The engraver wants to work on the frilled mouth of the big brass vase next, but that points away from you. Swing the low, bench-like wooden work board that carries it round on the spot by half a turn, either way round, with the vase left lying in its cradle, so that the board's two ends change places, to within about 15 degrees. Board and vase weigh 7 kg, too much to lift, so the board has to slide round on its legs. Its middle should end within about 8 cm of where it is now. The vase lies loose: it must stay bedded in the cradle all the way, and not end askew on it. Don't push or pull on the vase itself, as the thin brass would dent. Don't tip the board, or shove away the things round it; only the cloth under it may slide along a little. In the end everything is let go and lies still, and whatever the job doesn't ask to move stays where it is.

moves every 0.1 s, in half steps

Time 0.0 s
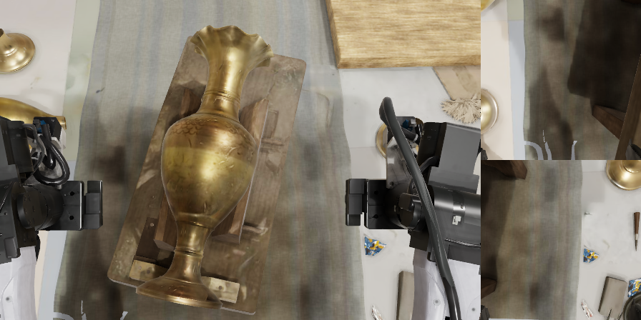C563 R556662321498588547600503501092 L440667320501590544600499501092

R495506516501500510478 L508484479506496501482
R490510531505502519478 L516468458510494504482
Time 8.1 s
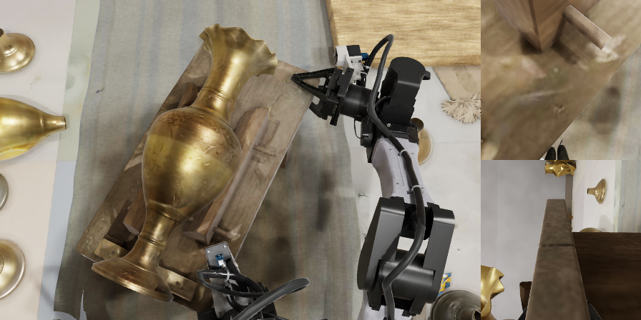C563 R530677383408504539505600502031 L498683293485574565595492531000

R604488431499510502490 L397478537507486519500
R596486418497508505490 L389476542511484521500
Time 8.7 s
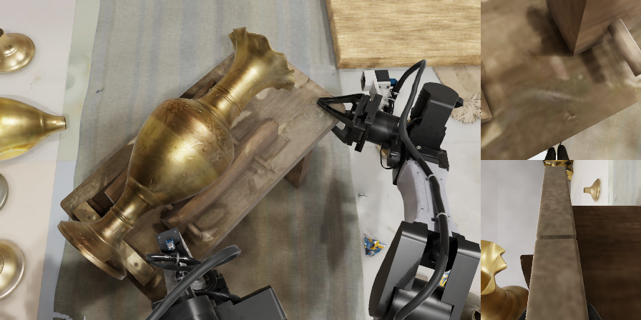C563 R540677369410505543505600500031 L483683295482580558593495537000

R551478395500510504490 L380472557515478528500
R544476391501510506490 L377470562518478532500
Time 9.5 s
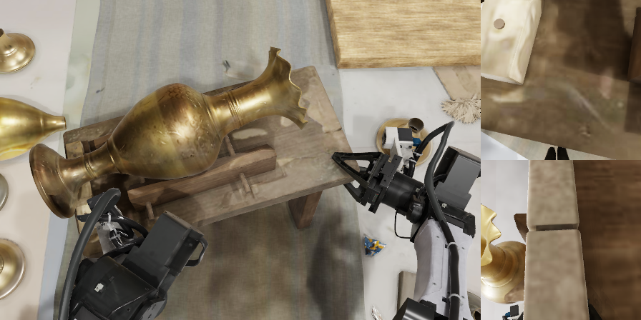C563 R543677342415508553507600495032 L459684307471581551587500549000

R481472394504504509490 L435482596514492516500
R474472394504502509490 L446486598514496508500
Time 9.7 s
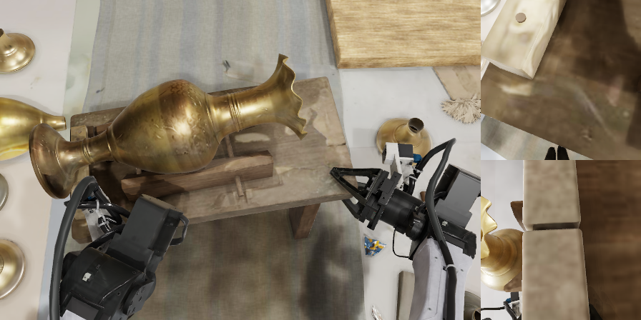C563 R542677335417509554507600494033 L454683312469580552586501551000

R467470397504500509490 L458488606516502501500
R461470400506500509490 L470488609518506494500
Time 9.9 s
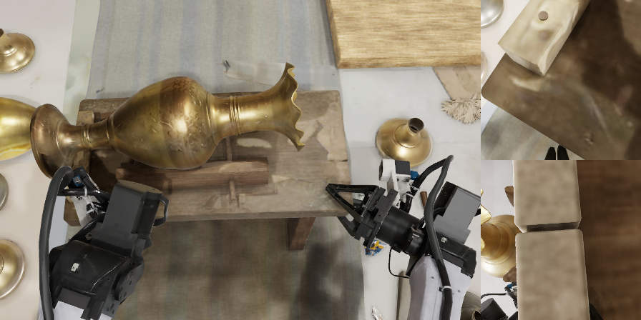C563 R539677328417510555506599492033 L450683318469578554585499552000

R457472405509498508490 L486490614519512488500
R452470407506496509490 L497492616521518482500
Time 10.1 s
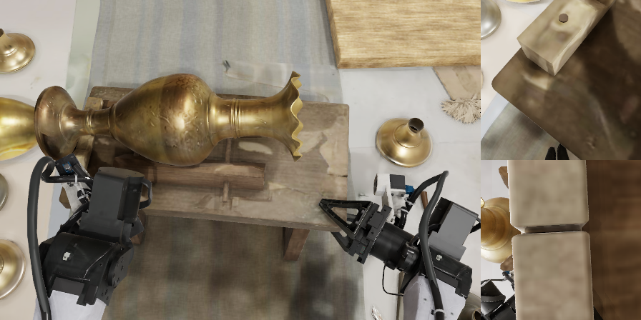C563 R536677321417511555507599492033 L446683324469577556585496552000

R447472411505492510490 L510492621521522478500
R442470415507490511490 L520494623520528472500
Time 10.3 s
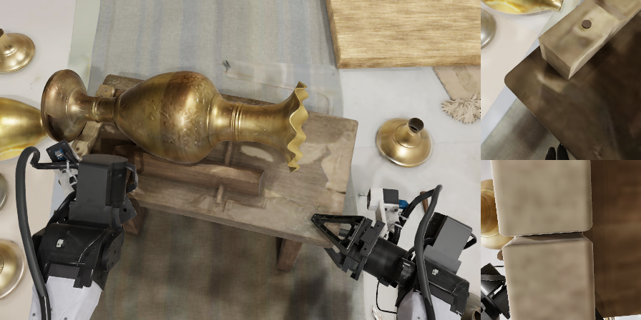C563 R532678315417512555508599490034 L444684331471576559586493551000

R443470425510486511490 L532492619522532469500
R441470428509484512490 L545488617524536465500
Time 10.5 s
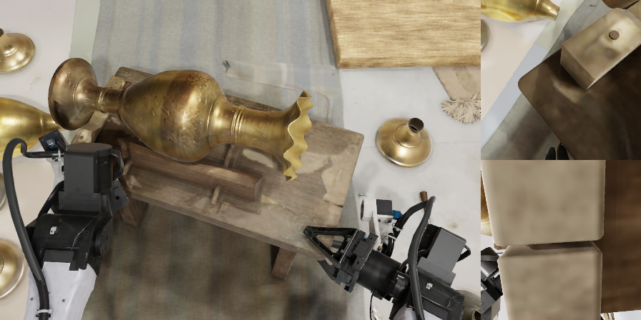C563 R529678311416512553508599490033 L441684336473575561586489550000

R447470441508484514490 L554484602523536467500
R453468450508484514490 L563482591520536468500
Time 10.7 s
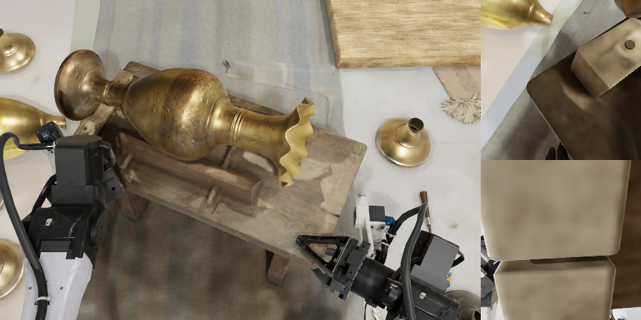C563 R526678308415512552509599492033 L440685340476574563586486549000

R470472465503488514490 L549484566515528476500
R480474476502490513490 L538484549512520481500
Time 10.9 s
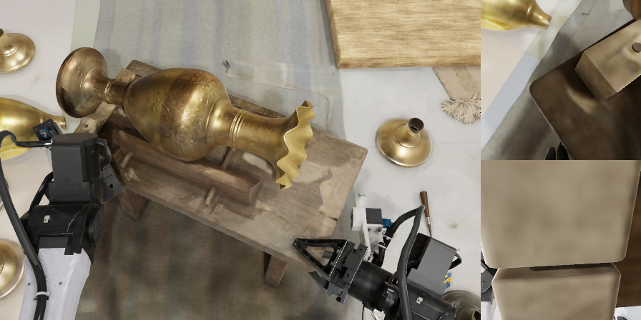C563 R525678306415512551509599492033 L439685341477574563586486549000

R486474482505492510490 L529486541509516485500
R489474488506494509490 L529484541508514486500
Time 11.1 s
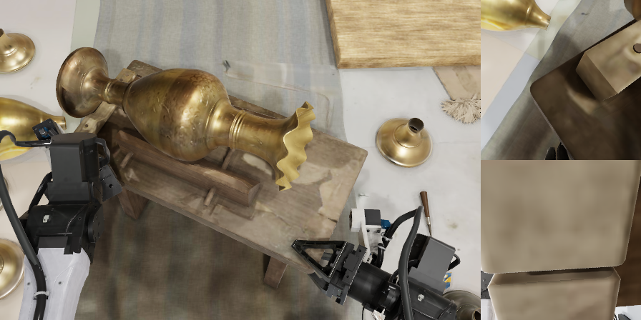C563 R525678306414512550509599491033 L439686341477574563586486548000

R490476489505496508490 L522486537509512489500
R492476490505496508490 L514488535508508491500
R494478491503496507490 L509490531507506493500
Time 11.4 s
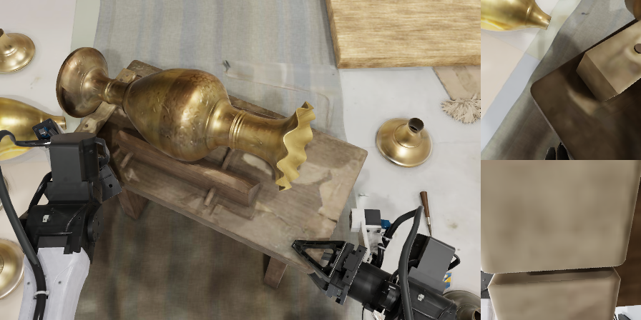C563 R525678306414512550509599491033 L439686341477574563586486548000

R494478494504498505490 L505490529506504494500
R496478495504498505490 L502492527506502494500
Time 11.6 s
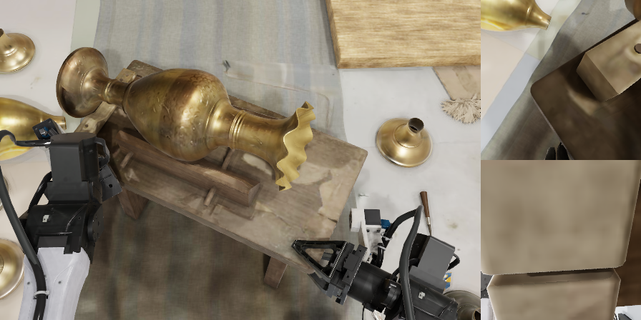C563 R525678306414512550509599491033 L439686341477574563587486548000

R496480495501498506490 L499492525505500496500
R498480496 L494494522504498498500
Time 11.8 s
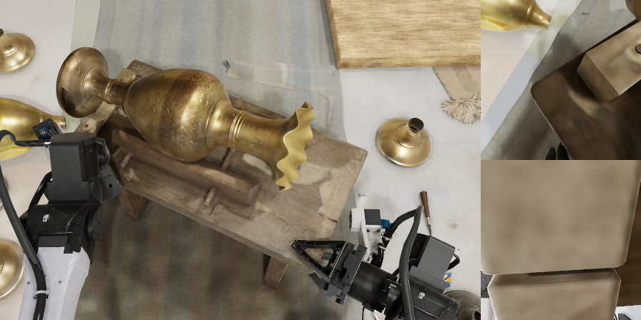C563 R525678306414512550509599491033 L439686341477574563586486548000

R499480497 L494494522
R498480496505500503490 L496494521
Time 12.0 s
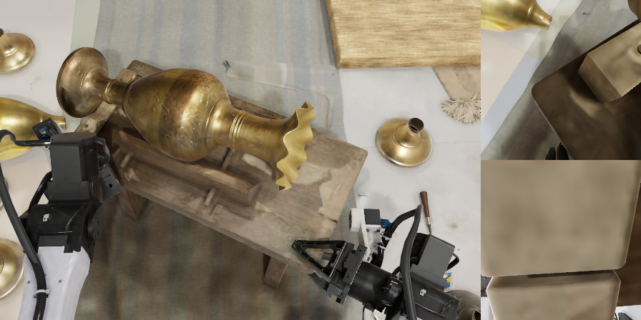C563 R525678306414512549509599491033 L439686341476574563586486548000

R499480497 L496492521
R498482496 L496492521
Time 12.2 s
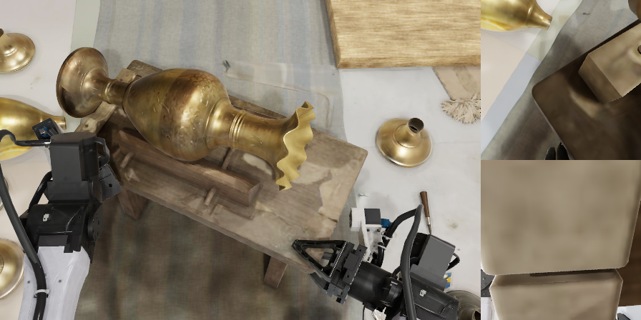C563 R525678306414512550510599492033 L439686342476574563586486548000

R496482495501500506490 L496492521
R496482495501500506490 L496492521
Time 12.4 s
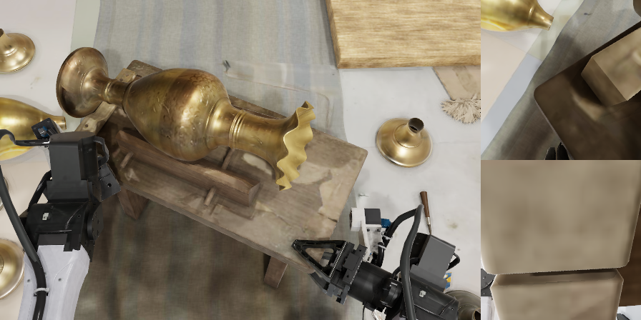C563 R525678306414513550510599492033 L438686342476574563586487549000

R496482495501500506490 L500490519505500496500
R496482495500500507490 L505488515505502496500
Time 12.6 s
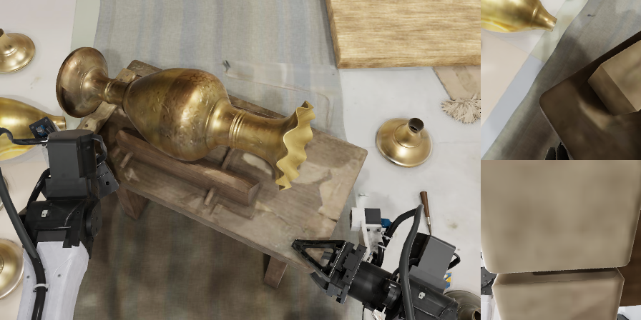C563 R525677306414513550510599492033 L437687342475574562585487550000

R498484496500500507490 L508488514505504496500
R499484494500500507490 L509488512505504496500
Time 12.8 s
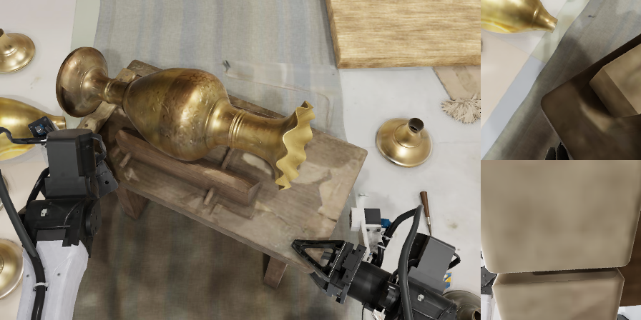C563 R525677306415513550510599492033 L436686343474574562585487551000

R498484496500498507490 L510488511505504496500
R498484496503498507490 L511490509505504496500
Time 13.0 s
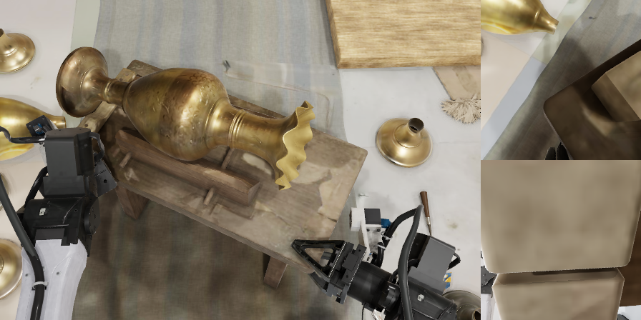C563 R525677306415513550510599492033 L436686343474574562585487551000

R499484497503498507490 L511492509505504496500
R499484497503498507490 L512492507505504496500
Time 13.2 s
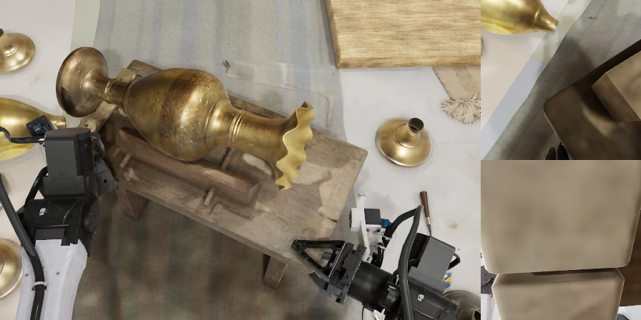C563 R525677306414513550510599492033 L436686343474574562585487551000

R499484497504498505490 L510492506505504496500
R498482499504498505490 L510492506505504496500
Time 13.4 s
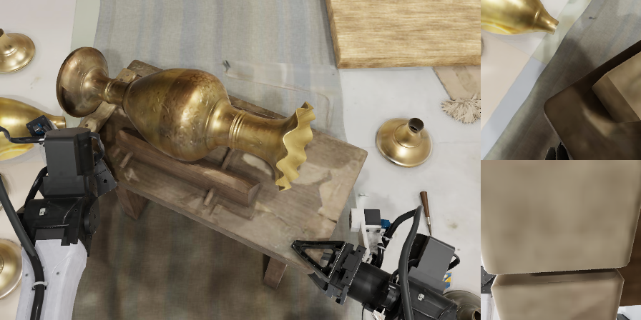C563 R525678306414513550510599492033 L436686343474574562585487551000

R498482499504498505490 L510492506505504496500
R500482500504500505490 L512492507505504496500
R500482500504500505490 L512492507505504496500
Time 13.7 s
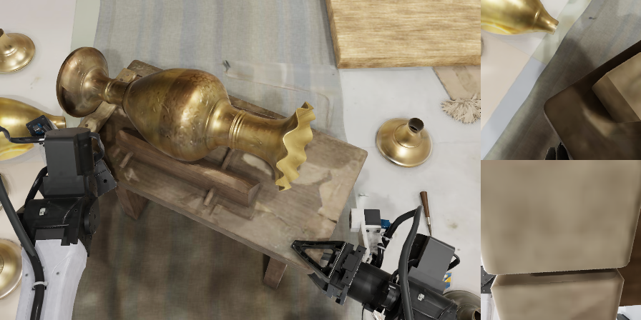C563 R525678306414513550510599492033 L436686343474574562585487551000

R499484497501500506490 L510492506504504498500
R499484497501498506490 L510494506502504497500
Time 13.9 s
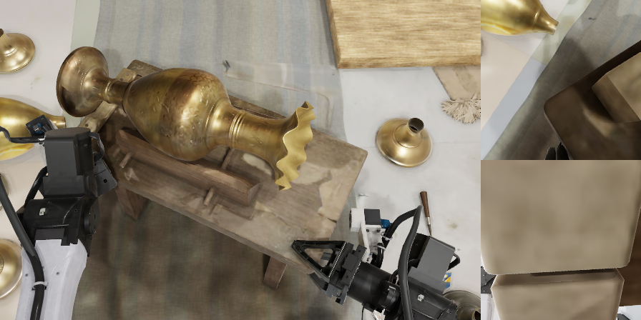C563 R525677306414513550510599491033 L436686343474574562585487551000

R499484497504498505490 L510494506
R498484499504498505490 L510492506504504498500
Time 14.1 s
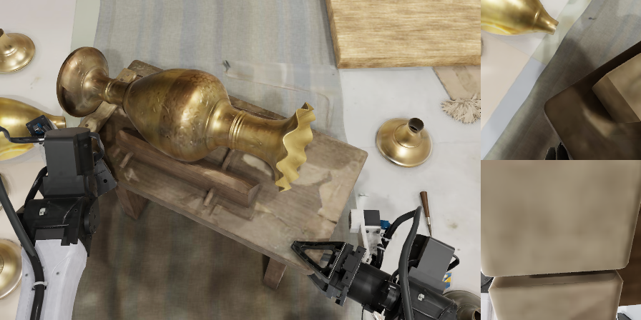C563 R525678306414513550510599491033 L436686343474574562585487551000

R499482502504498505490 L510494506504504498500
R500482500504500505490 L510494506
R502484501504500505538 L510492495511500490500
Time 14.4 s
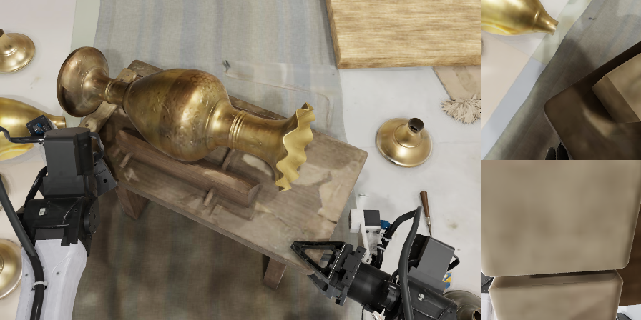C563 R525677306414513550509599490037 L436686343474574562585486551000

R500484500503500507538 L511490486517494484500
R500486500505498503529 L516492470525490475500
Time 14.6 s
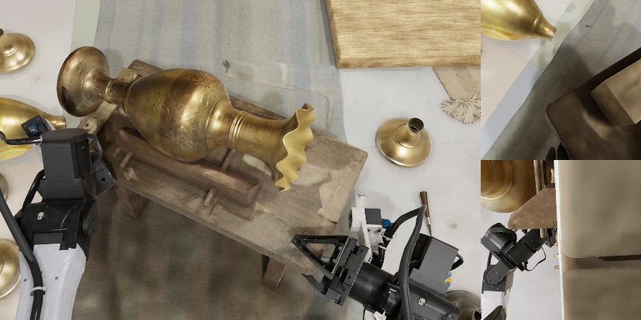C563 R524673305414509550506599492069 L436684344474571565584483551000

R504518505 L520500456527488467500
R514520511505504496500 L523516448523486463500
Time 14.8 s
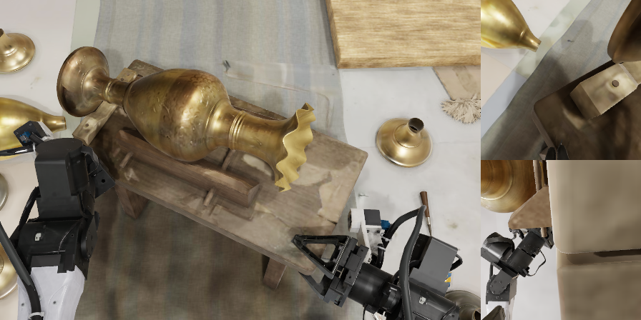C563 R524673305413509549504599490070 L438679344479563574582470549000

R525522516508512491500 L516536440514482462500
R542524524504520493500 L512550439512478462514
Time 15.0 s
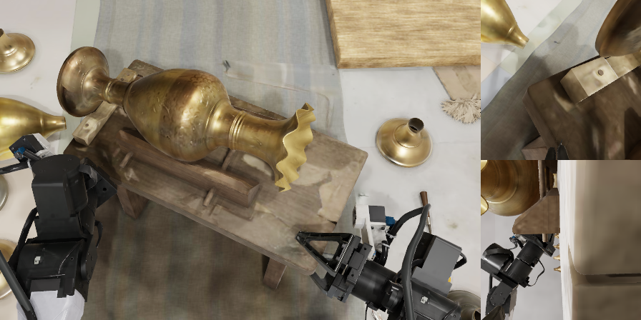C563 R526673307415508552506600495070 L441677340485557581577455545002

R550530529497524498500 L510548443512476462514
R551532532493522500500 L511548444512476462528
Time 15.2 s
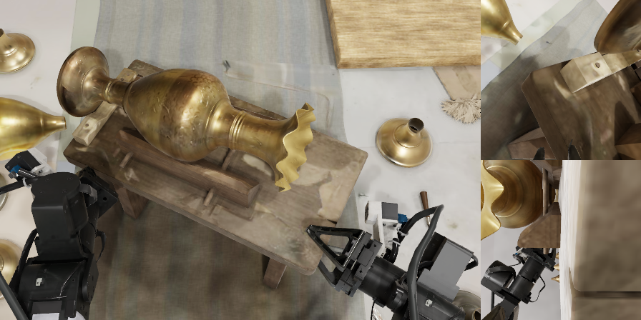C563 R531672309418507557507600498071 L443676337488551585570444544018

R550534533488520504500 L516548448512478462519
R548532539486516503500 L516552451512480462527
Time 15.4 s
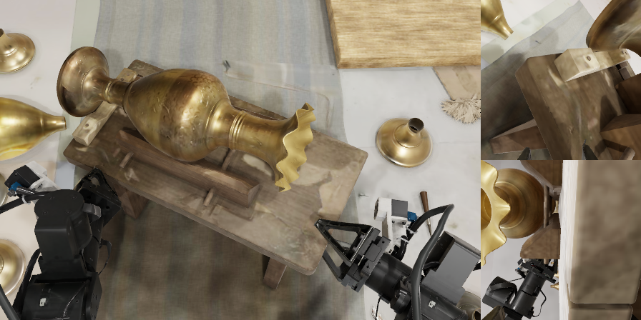C563 R534672312421507561507600498071 L446675335491545589563434540036

R549532547486512503500 L516554456510480461519
R546530552489508503500 L516556458511482460527
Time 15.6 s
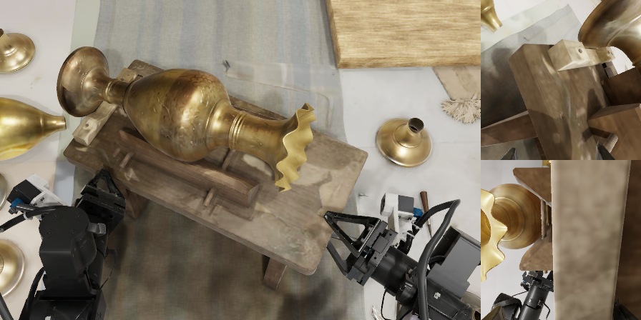C563 R538674316421507562505600495071 L449674333494538592556424535055

R544522558494506499500 L515556460509482459519
R540518558492504497500 L515558465508482460521
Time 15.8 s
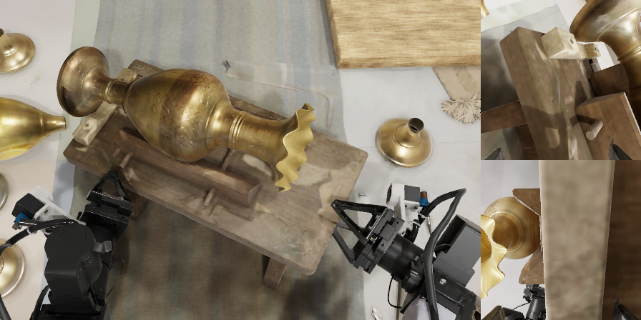C563 R541675321422506562504600495071 L452674331498531595547416528071

R536516560492500497500 L515558469508484460513
R529518563494498494500 L511562474506484459506
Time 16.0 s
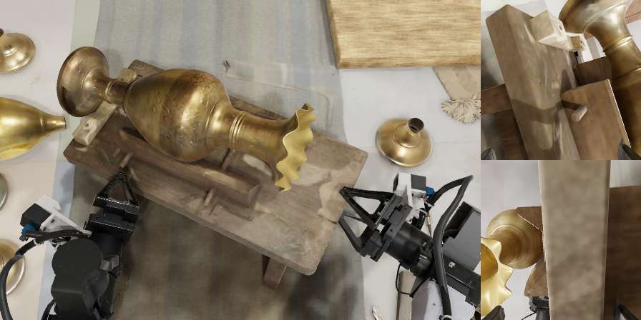C563 R544674326421506561502600492071 L456673329503523597538410521080

R525520562498494492500 L508564476506482459500
R517522564499492490500 L506564483505484461500
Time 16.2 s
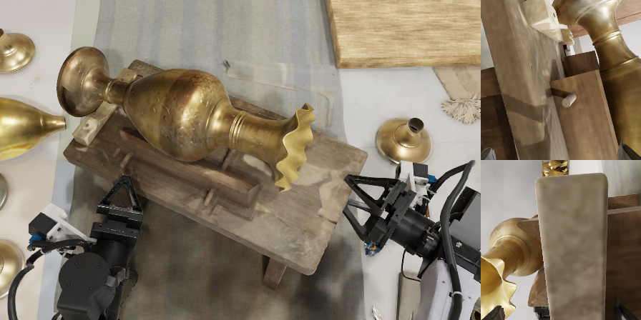C563 R546674331420507559501600490071 L460672328506515599527405513080

R513522562503492488500 L504564486502484463500
R507524542503494488500 L492566490495482474500
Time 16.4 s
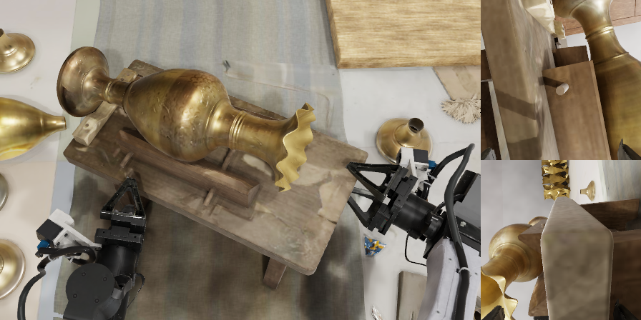C563 R547674335418507557501600491071 L462672328509509599518402508080

R504524535502494489500 L491566492493484477500
R505524534503494488500 L488564493495484478500
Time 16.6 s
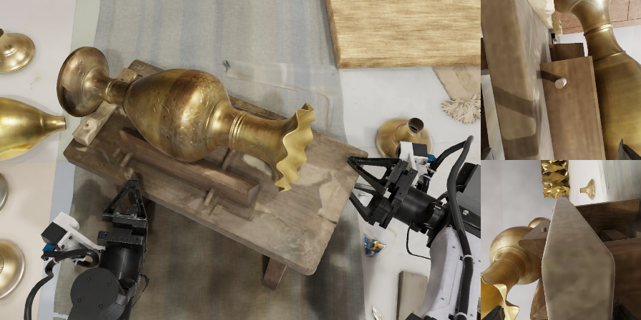C563 R548674338417507556501599489071 L464672328509506599511401504080

R504524535506494487500 L490566494494484480500
R503526530506496487500 L487566494492484483500
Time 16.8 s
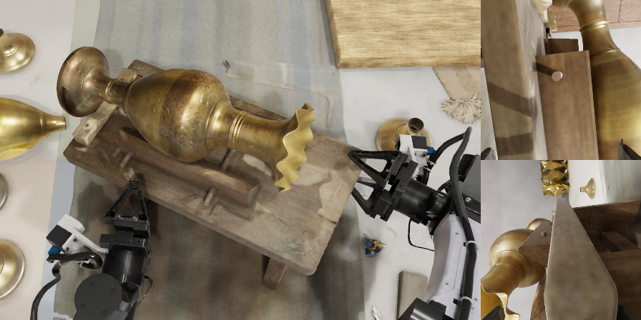C563 R548674340416507554502600490071 L465671327510501599505400501080

R500526519505498489500 L480566495487484490500
R499526516501498491500 L480566495486484492500
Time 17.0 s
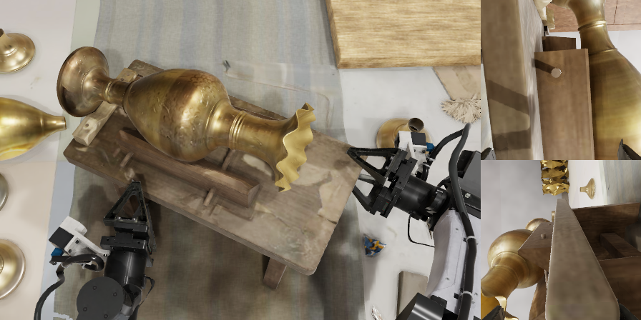C563 R548674341416507554503600492071 L466671327510499599501400499080

R500524519501496491500 L483564494488486493500
R500526523501496491500 L485564493489486491500
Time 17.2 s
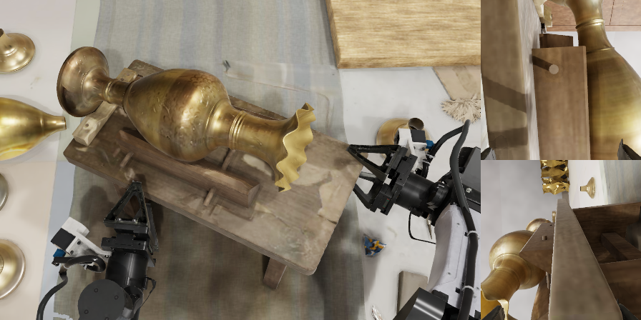C563 R548674343415507553502600491071 L466671327511497599498400497080

R500528523505496489500 L484566495489486491500
R498526518504496490500 L482568496488486493500
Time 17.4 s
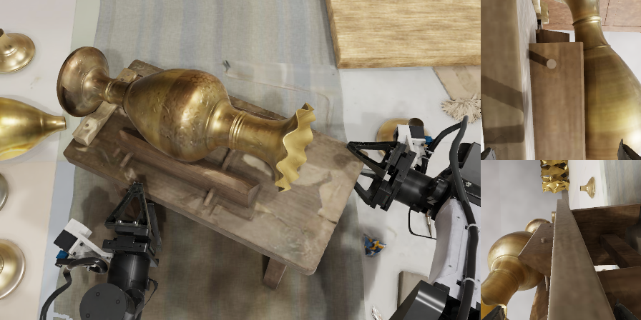C563 R548674344415507552503600492071 L467670326511494599495400494080

R499524513501498491500 L478570498483486497500
R499526509501500491500 L478570498481486500500
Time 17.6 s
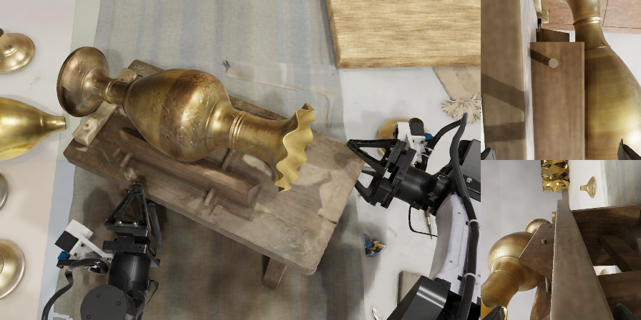C563 R548674345414507551503600493071 L467670326511493599493400494080

R500526504501500491500 L477568500482486503500
R498526503497500493500 L477568500482486503500
